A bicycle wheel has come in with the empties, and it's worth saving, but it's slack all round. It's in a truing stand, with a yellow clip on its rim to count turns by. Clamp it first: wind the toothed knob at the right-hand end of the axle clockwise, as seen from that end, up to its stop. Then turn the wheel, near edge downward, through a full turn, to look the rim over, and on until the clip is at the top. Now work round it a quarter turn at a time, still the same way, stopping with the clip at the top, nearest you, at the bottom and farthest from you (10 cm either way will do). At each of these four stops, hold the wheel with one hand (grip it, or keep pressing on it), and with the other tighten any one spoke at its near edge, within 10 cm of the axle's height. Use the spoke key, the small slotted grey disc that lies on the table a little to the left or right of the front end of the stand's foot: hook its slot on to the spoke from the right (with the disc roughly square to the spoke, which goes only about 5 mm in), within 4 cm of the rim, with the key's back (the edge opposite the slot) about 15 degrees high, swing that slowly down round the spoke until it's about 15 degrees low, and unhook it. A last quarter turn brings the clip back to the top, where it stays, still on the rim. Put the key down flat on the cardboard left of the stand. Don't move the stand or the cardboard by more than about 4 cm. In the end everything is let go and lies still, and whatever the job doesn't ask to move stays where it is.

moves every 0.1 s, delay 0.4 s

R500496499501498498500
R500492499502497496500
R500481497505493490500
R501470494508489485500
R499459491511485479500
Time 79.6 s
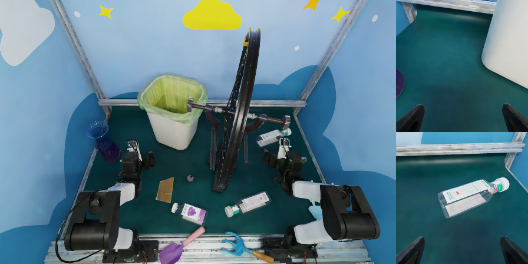C553 R602700375506542591600498495090 L440701368492547588598488516091

R497456489512482475500
R493458488511480472494
R490462487510480471494
R488464486510480470494
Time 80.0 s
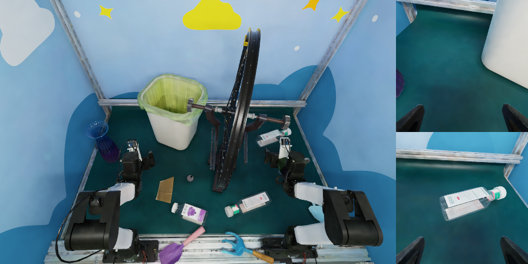C553 R602695374504536593599489500090 L440701368492547588598488516091

R487464485511479470500
R487463485512480470500
R487461485513480470500
R485458485513480470500
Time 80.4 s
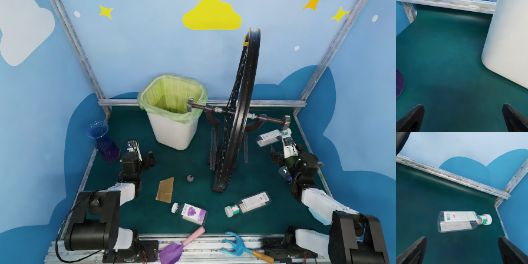C553 R602679371495521598592463513085 L440701368492547588598488516091

R485455484515480470500
R484454482515480470494
R484458481515480470494
R483460479515480470500
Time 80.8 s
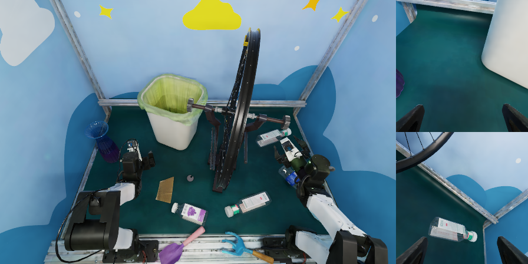C553 R600668367482512598575437521083 L440701368492547588598488516091

R482462478515480470500
R481463476515480471500
R480464476515480471500
R479467475515480471500
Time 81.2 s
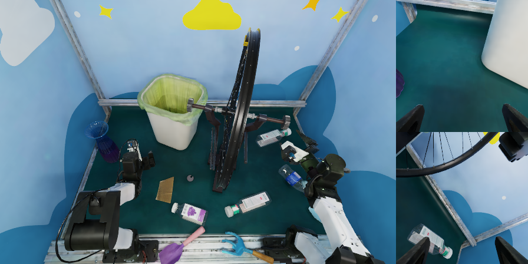C553 R598653362468502595549415519078 L440701368492547588598488516091

R478469475515481472500
R479475477513482475500
R480479480512483477500
R485487485509487483500
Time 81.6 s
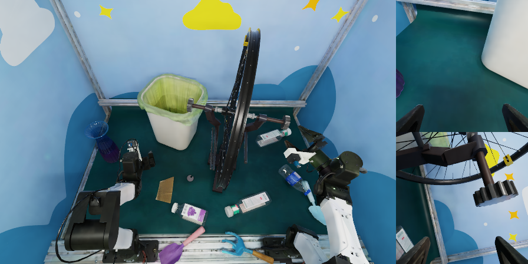C553 R594640356451497587519402508078 L440701368492547588598488516091

R489494490505491489500
R494501495501495494500
R497502497499497498500
R499500499
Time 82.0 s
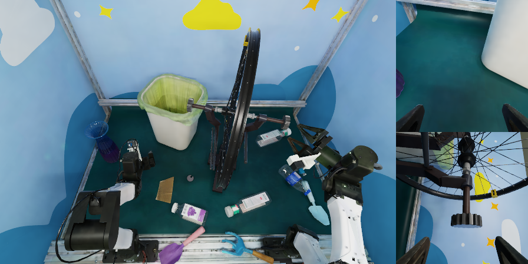C553 R589630350436497577493401491078 L440701368492547588598488516091

hold
hold
hold
hold
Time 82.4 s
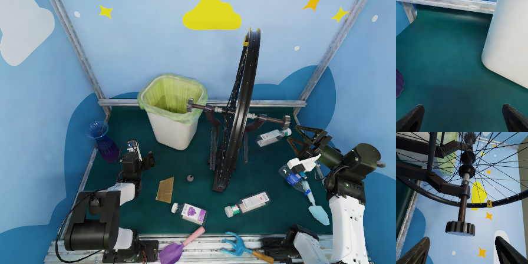C553 R586629349432499573486402485078 L440701368492547588598488516091

hold
hold
hold
hold
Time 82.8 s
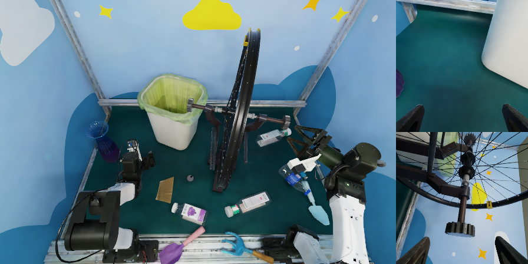C553 R586629349431499572486402485078 L440701368492547588598488516091

hold
hold
R499500502503498498500
R499500505505495496500
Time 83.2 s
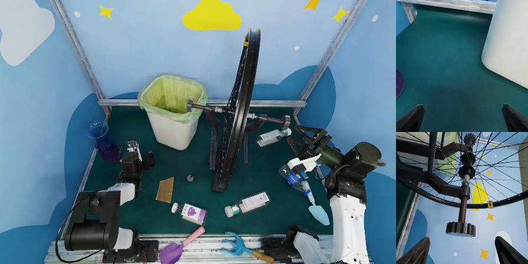C553 R586629349431500572487402487078 L440701368492547588598488516091

R498499510510490493500
R496497512514486490500
R494496513518483488495
R492493511521481486495
R489490508522482486494
R486489506520484487500
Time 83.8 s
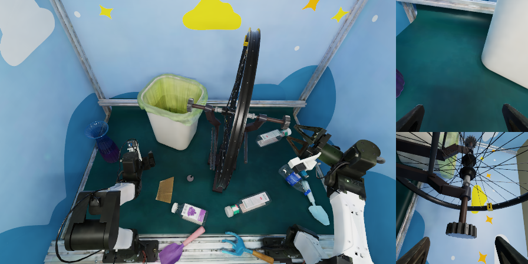C553 R587629351427499569485402483078 L440701368492547588598488516091

R485492505517486489500
R488495503513489491500
R489498504509493494494
R490500504506496497494
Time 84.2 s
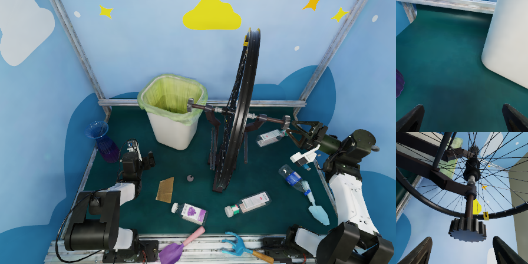C553 R587630358418498557480407468071 L440701368492547588598488516091

R489502505503497499500
R490502507
R493501506
R495500505501500499494
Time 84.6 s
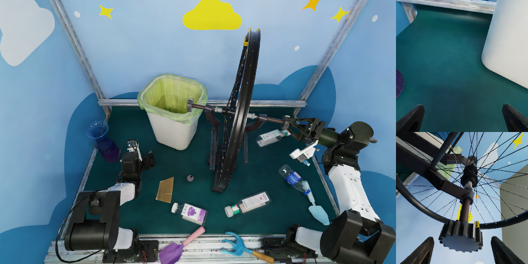C553 R584627359412498548477414455067 L440701368492547588598488516091

R497500504500501500494
R498501504499501500488
R498502503500501501488
R497500502500501500488
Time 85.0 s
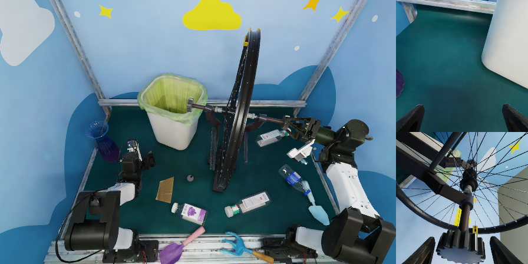C553 R582628360411498545478415453064 L440701368492547588598488516091

R497499501501501500488
R497499501501501500494
R497499501501501500494
R498499501481501511494
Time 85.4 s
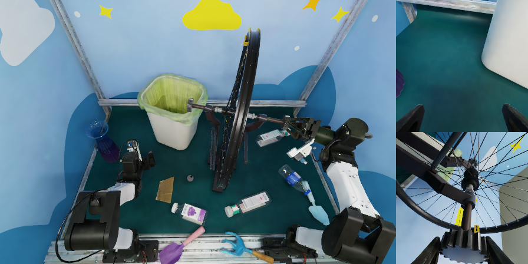C553 R582628361411499546477414454052 L440701368492547588598488516091

R498499501460500522504
R499500501443500531500
R500501500434500536500
R501501500429500538500
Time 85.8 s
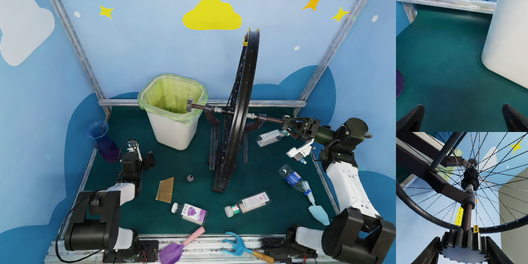C553 R581628361411499546478414454052 L440701368492547588598488516091

R501502500426499539500
R501501499424499540500
R501501500422500541500
R501501500422500541500
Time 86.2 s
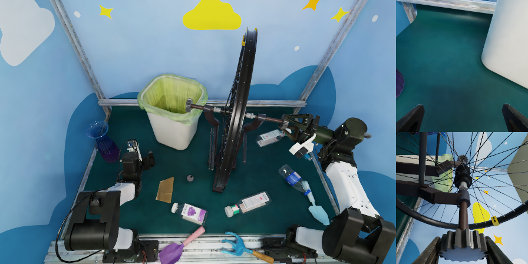C553 R581628361411499546501400498051 L440701368492547588598488516091

R502501500421500542500
R502501501421501542500
R503501502420502542500
R504501502421502541500
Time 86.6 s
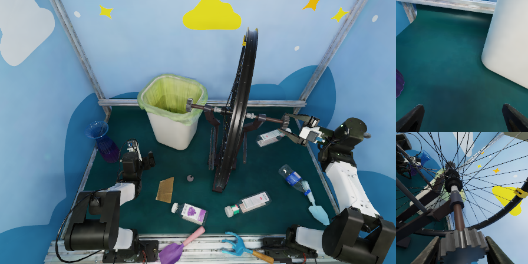C553 R580629361411499545530425559053 L440701368492547588598488516091

R504502502422502541500
R504502502423502540500
R504502501424501540500
R503501500424501540500
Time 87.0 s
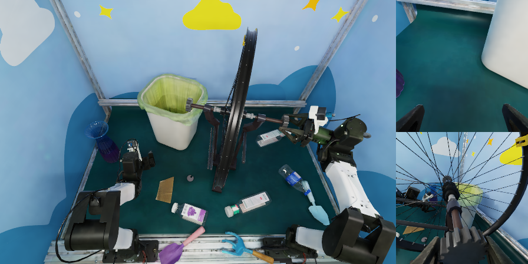C553 R579630360410500544544496590053 L440701368492547588598488516091

R503501500424500540500
R503501500424500540500
R502500500425500540500
R502500500445500529500
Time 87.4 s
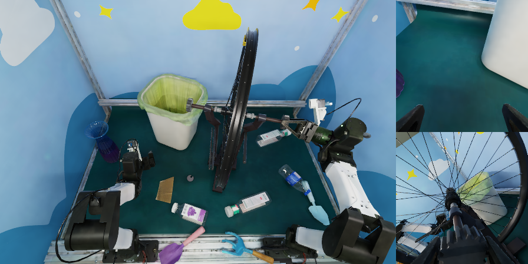C553 R579629359410500544532569565052 L440701368492547588598488516091

R502500499466500518500
R502499499482501510500
R502499499489501506500
R502499499493501504500
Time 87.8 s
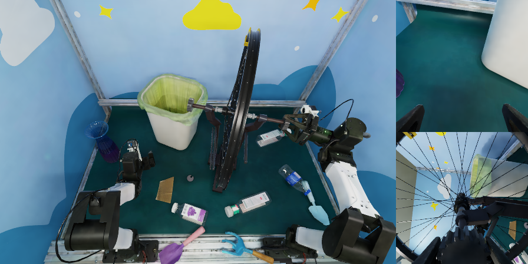C553 R579629359410500544501600502051 L440701368492547588598488516091

R502499499495501502500
R502499499497501502500
R502499499
R502499499
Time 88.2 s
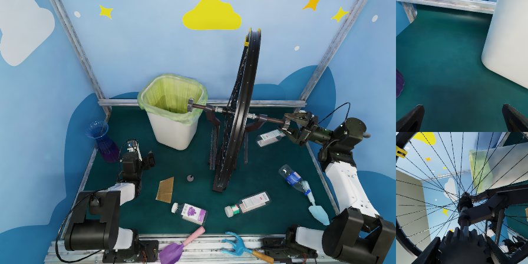C553 R579629359410499544491598483052 L440701368492547588598488516091

hold
hold
hold
R500499499503500499521
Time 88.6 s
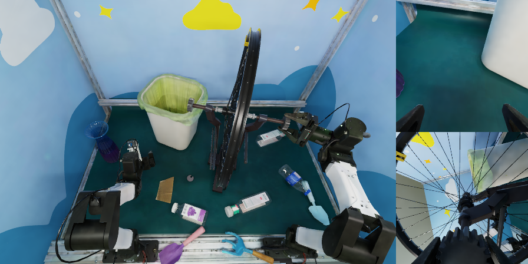C553 R579629359410499544489597478052 L440701368492547588598488516091

R500500499502500499521
R500500499503500498513
R501504500
R501505502
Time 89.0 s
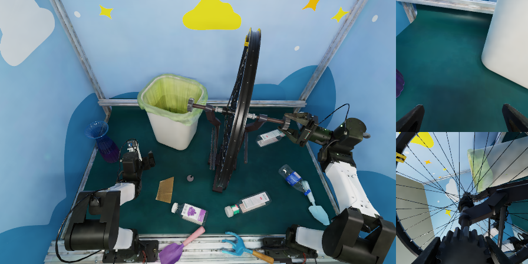C553 R579628359410499544488596477055 L440701368492547588598488516091

R501505502
R501505502519500489500
R501504501538500479500
R501503501554500470500
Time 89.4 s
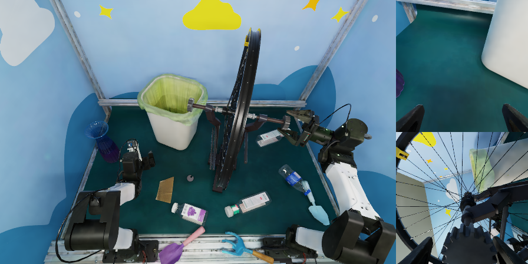C553 R579627358411499545488597480071 L440701368492547588598488516091

R501503501562500466500
R501503501567500464500
R501502501569500463500
R501502501570500462500
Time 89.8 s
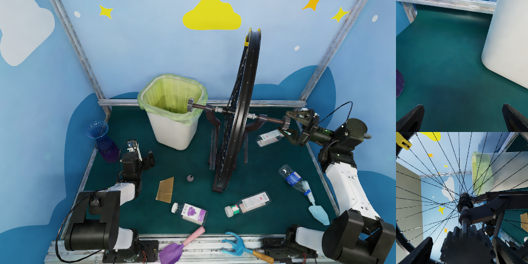C553 R579628358411499545499600501071 L440701368492547588598488516091

R501503501571500461500
R501503501571500461500
R501503501570500461500
R501503501570500462500
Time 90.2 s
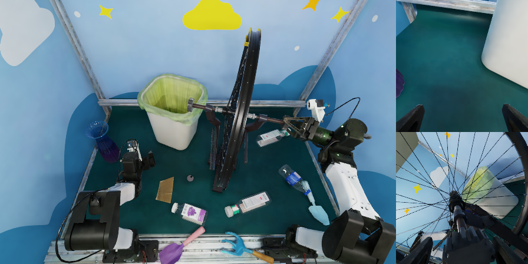C553 R579629359411500545530575559071 L440701368492547588598488516091

R500502501570500462500
R500501501570500462500
R501502501570500462500
R501502501569500462500
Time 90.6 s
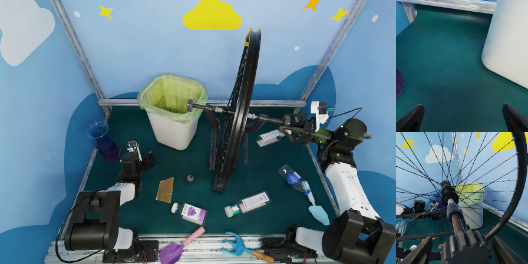C553 R580630360411500546546505589071 L440701368492547588598488516091

R501502501569500462500
R501502501569500463500
R501502501568500463500
R501502501568500463500
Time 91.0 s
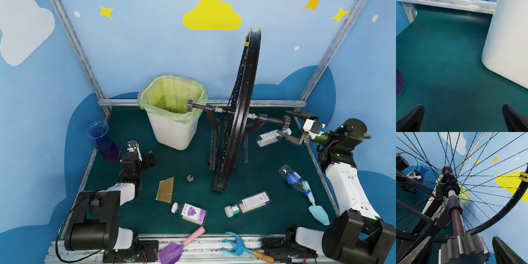C553 R580629360411499547535432565071 L440701368492547588598488516091

R501503501568500463500
R501503501548500473494
R501503502529500484494
R501503502513499493488
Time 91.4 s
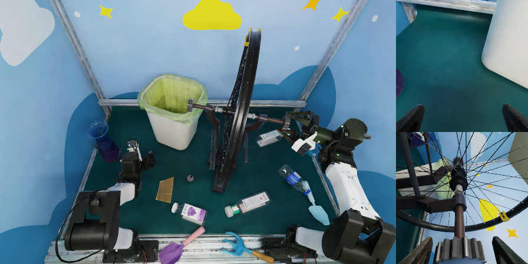C553 R580628361411498546503400502071 L440701368492547588598488516091

R501502501505499497488
R501503502501499499488
R500501500501499499488
R500499500500499500488
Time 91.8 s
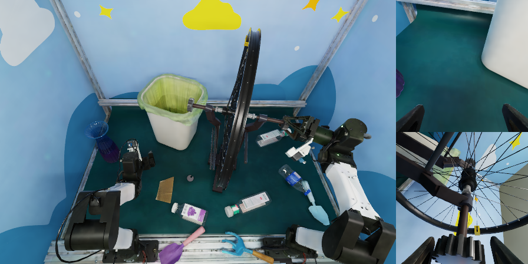C553 R580627361411498546479413455064 L440701368492547588598488516091

R500499499500499500488
R500499499500499500494
R500499499500499500494
R500499499480499510494
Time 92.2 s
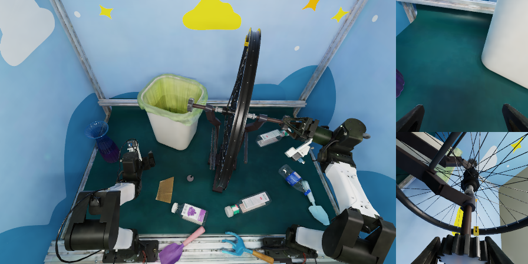C553 R580628361411498546477415453052 L440701368492547588598488516091

R500499499460499521504
R500499499442499531500
R500499499431499537500
R500499500426499540500
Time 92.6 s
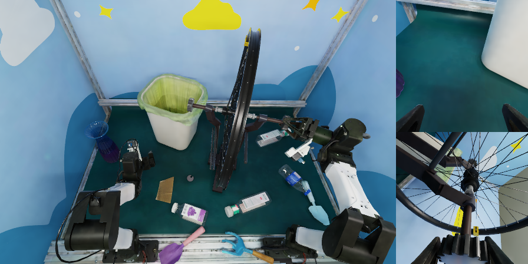C553 R580628361411498546478414453052 L440701368492547588598488516091

R499499500423499541500
R499499500422499542500
R499499500421499542500
R499499501419500543500
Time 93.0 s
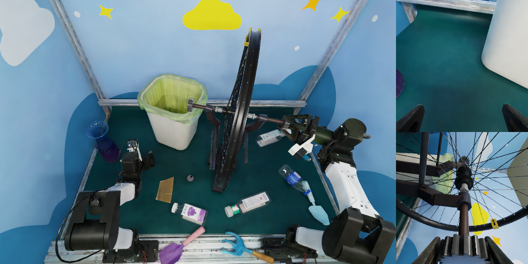C553 R581629361411499546499400496052 L440701368492547588598488516091

R500499502418501543500
R501500504417502543500
R501500505417503543500
R501500506417504543500
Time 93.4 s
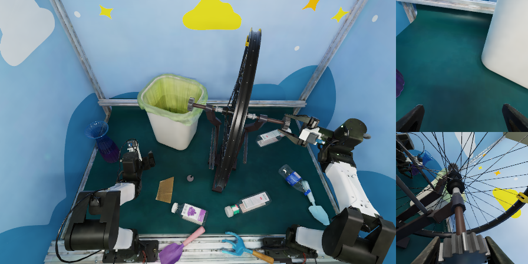C553 R580630360410500544528423558053 L440701368492547588598488516091

R501500507418504542500
R501500507419504542500
R501500506420504541500
R501500506421504541500
